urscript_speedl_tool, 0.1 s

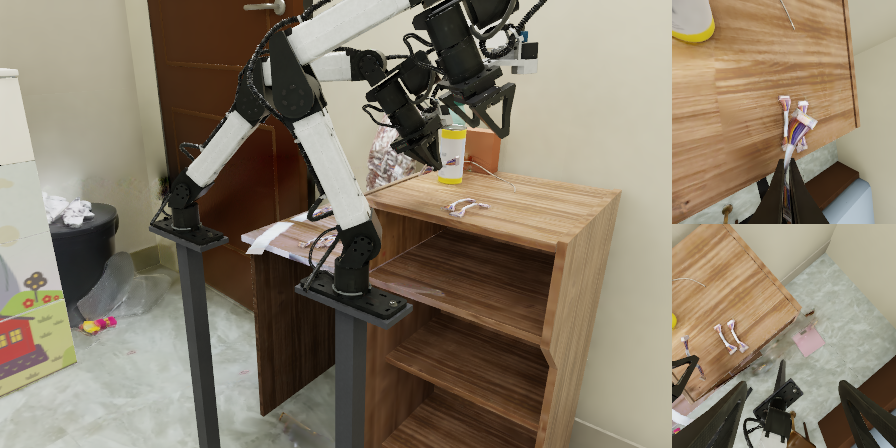R 243 129 809, 48 88 9, 19 0 -98, 94. L 208 245 1020, 58 81 -5, 56 -44 -70, 5. Camera 523, 0 35 94, 100 0 0

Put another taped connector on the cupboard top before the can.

speedl(in_tool([0.000, 0.000, 0.000, 0.00, 0.00, 0.00]), a=5) # right
rq_move(0) # right
speedl(in_tool([-0.019, -0.010, 0.049, 0.00, 0.00, 0.00]), a=5) # left
rq_move(255) # left
